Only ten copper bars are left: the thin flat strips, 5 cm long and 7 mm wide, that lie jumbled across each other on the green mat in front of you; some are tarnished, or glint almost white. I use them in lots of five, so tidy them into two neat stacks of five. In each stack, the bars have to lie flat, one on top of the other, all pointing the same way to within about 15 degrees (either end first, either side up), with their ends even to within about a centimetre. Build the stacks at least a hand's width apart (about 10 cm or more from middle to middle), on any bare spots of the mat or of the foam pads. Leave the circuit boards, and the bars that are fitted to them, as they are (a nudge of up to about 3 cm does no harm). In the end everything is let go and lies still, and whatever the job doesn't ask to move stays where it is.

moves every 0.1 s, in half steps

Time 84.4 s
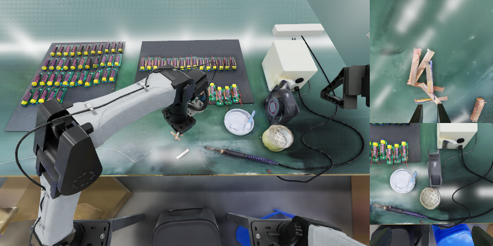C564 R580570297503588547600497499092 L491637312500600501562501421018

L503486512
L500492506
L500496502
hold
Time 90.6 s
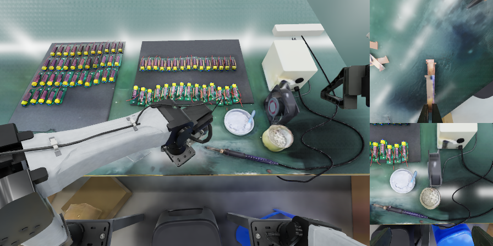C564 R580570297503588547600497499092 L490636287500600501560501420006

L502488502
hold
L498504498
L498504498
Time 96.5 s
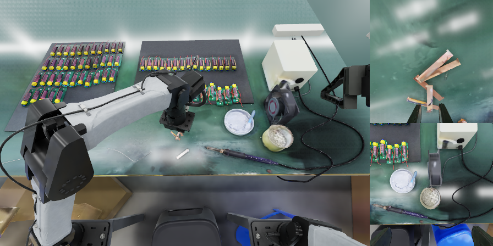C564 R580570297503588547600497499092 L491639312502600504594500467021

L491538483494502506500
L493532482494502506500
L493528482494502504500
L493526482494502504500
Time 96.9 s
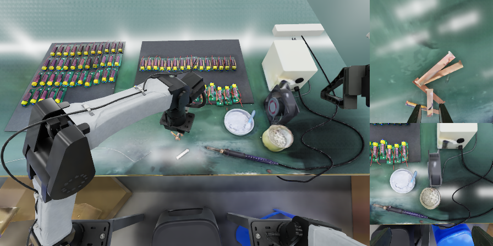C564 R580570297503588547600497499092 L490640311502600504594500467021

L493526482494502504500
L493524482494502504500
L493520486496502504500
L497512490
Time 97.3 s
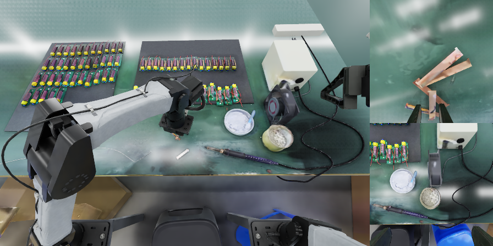C564 R580570297503588547600497499092 L489643310500600502594501467021

L500506494
L504502496
L504500498
hold
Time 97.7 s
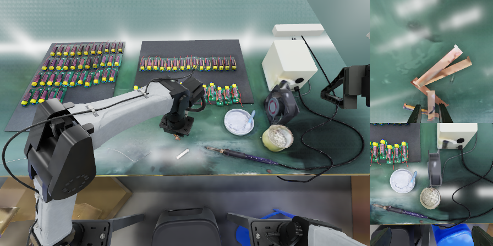C564 R580570297503588547600497499092 L489643309500600502594501466021

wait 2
L500504500
L500506500
L500506500500500500478
L498504498498500500478
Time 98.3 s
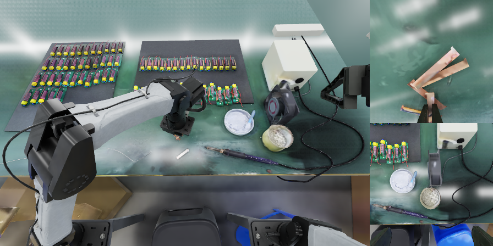C564 R580570297503588547600497499092 L490644309501600502594500466006

L496504498498500502494
L496504500498500502495
L496504500498500502495
L496504500
L496504500
L503460508508500493495
L509416513515500487495
L485408515508502493495
L461400517500504502495
L443406540506512496495
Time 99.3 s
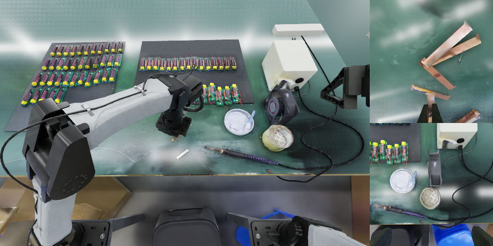C564 R580570297503588547600497499092 L484638308495600496593503464006

L425420566513516489495
L407438567515522489495
L400450554513526491495
L425472540513526491495
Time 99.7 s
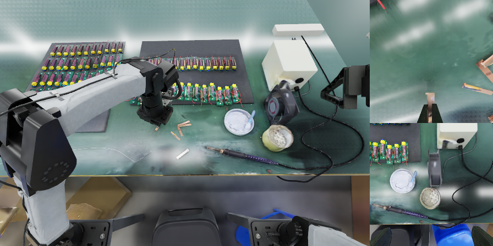C564 R580570297503588547600497499092 L470637316497600496591501459006

L448490530512522493495
L469492520510516495495
L481488515510510495495
L491480515512506495495
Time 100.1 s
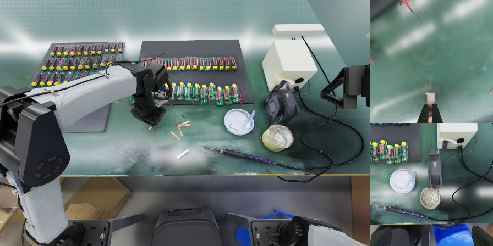C564 R580570297503588547600497499092 L465641318498600497588500452006

L491474513510502495495
L495470512510502495495
L497468512510500495495
L497468512510500495495
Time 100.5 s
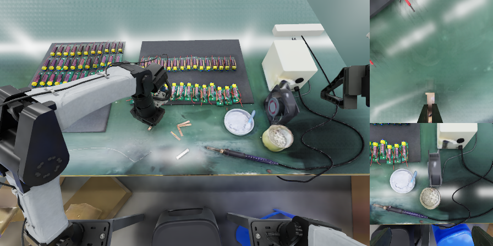C564 R580570297503588547600497499092 L464641318498600497587500451006

L497468512510500495495
L497468510510500495495
L499472508510500495495
L500480506506500498495
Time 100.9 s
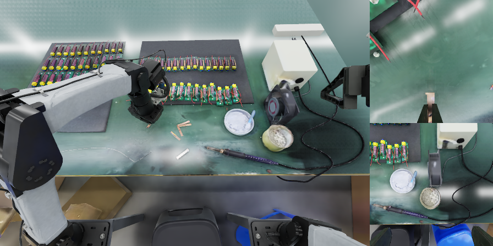C564 R580570297503588547600497499092 L464638320500600501587500451006

L500492500
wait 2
L500514502
L500526504
L500534502
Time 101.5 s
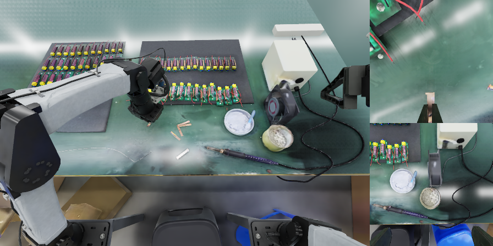C564 R580570297503588547600497499092 L465637321501600503587500451006

L498542498
L496542494
L498538496494500504495
L498534496494500504495
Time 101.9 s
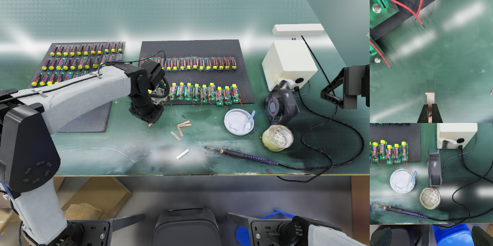C564 R580570297503588547600497499092 L465639321502600504587500451006

L498532496494500504495
L498532496494500504495
L498532494494500504495
L496534494494500504495
L496530494494500504495
L496522494
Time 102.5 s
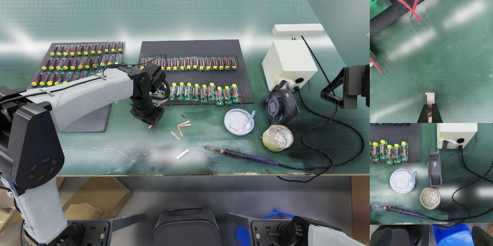C564 R580570297503588547600497499092 L464642320500600502587500451006

L498510498
hold
hold
hold
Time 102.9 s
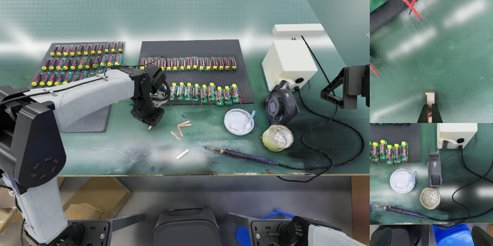C564 R580570297503588547600497499092 L464643320500600501587501451006

L502500500500500500517
L502500500500500500517
L500498500500500500512
hold
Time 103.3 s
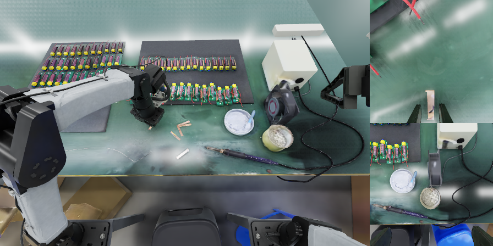C564 R580570297503588547600497499092 L464643320500600501587501451022

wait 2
L504470506508500495500
L507442512513500491500
L512430499506516496500
L519420489500534500500
L537422491504566498500
L556434498509594491500
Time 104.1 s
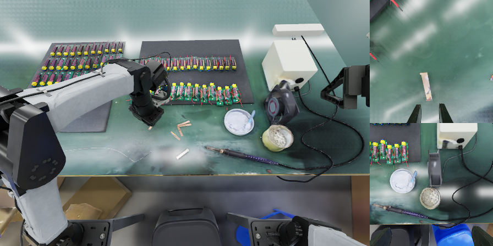C564 R580570297503588547600497499092 L465638318498600498577500437022

L561452489509612491500
L559460486508620493500
L559462488507624491500
L559462488507626491500
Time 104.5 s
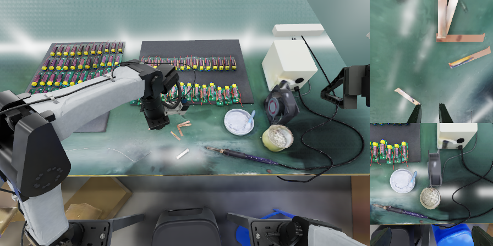C564 R580570297503588547600497499092 L474636314499600498530499405022

L557466486506626494500
L557470484506626494500
L559480484506626494500
L557488484504626496500
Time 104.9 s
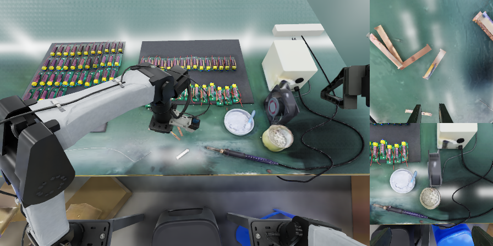C564 R580570297503588547600497499092 L482634309500600499462499407022

L547498486502602496500
L538508493502580496500
L524504498502550496500
L518498501502528496500
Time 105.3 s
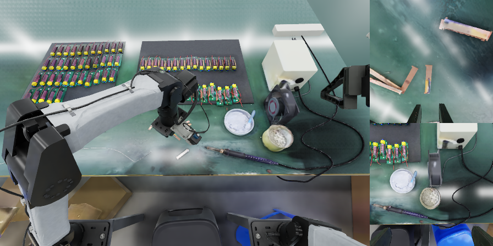C564 R580570297503588547600497499092 L485636308500600499437499422022

L514494499502516496500
L514494499502510496500
L514494499500506496500
L512494497
